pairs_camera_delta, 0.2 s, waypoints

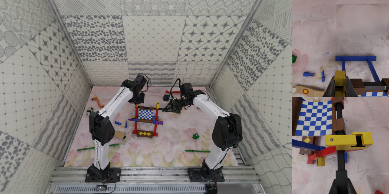R 142 86 859, -70 39 60, 11 -77 63, 16. L -60 31 864, 3 33 94, 99 9 -7, 16. Camera 881, 0 -64 -77

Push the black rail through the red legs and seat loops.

R: position x=-12 y=-2 z=+1 rotation rx=+0.2 ry=+0.0 rz=+0.0 grip=-16 | L: position x=+0 y=+0 z=+0 grip=-16
